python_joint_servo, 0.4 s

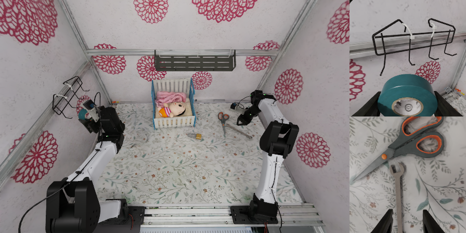R joints -12 140 128 -72 -12 -61, 499 -369 71, 17 19 -97, 77 -64 1, 42. L joints 2 80 51 25 -63 -1, 359 462 315, 43 90 -1, 90 -43 -2, 71. Camera -57 52 804, 64 1 -77, 0 -100 -1
right.servo_j([-0.205, 2.439, 2.239, -1.249, -0.213, -1.060])
right.gripper.move(0.042)
left.servo_j([0.029, 1.391, 0.886, 0.442, -1.108, -0.026])
left.gripper.move(0.071)

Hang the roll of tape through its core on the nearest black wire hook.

right.servo_j([-0.205, 2.438, 2.230, -1.254, -0.211, -1.046])
left.servo_j([0.031, 1.397, 0.900, 0.447, -1.121, -0.017])
left.gripper.move(0.030)
